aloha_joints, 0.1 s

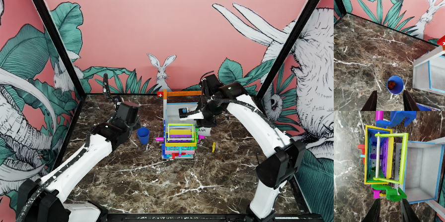R joints 28 105 111 -77 -10 -67, 339 -90 247, 19 31 -93, 97 7 22, 29. L joints -27 74 63 -32 -26 -37, 358 201 244, 78 8 -62, 26 -94 21, 35. Camera -136 48 887, 64 -1 -76, 0 -100 1
[-0.465, 1.294, 1.105, -0.555, -0.449, -0.643, 0.38, 0.483, 1.830, 1.935, -1.349, -0.177, -1.164, 0.31]

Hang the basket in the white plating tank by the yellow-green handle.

[-0.465, 1.294, 1.105, -0.555, -0.449, -0.643, 0.38, 0.570, 1.800, 1.888, -1.177, -0.020, -1.079, 0.30]
